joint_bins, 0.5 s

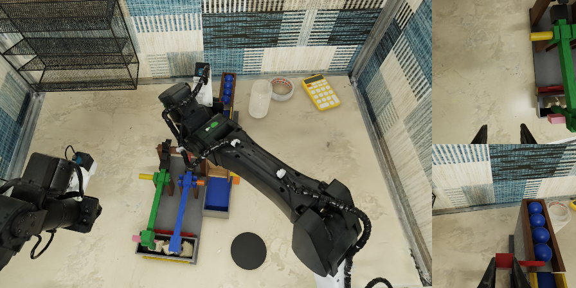R joints 41 115 104 -28 41 30, 483 -37 229, 86 -13 -50, -15 -99 -1, 18. L joints -20 64 64 -69 -2 -4, 228 231 186, 33 -9 -94, -26 -96 0, 36. Camera 19 -46 827, 49 -2 -87, -5 -100 -1

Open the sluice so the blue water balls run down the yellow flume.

131 136 140 124 127 131 0 128 128 128 128 128 128 97
